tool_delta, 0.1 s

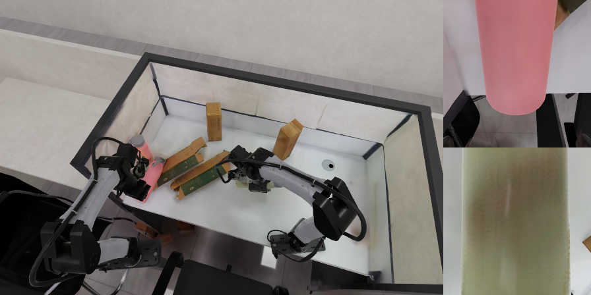R 148 870 353, 25 94 21, 12 -24 96, 56. L -341 872 310, -8 100 3, 93 8 -35, 82. Camera 982, -1 86 50, 100 1 0

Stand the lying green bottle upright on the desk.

R491499484488485482459 L500500500500500500499
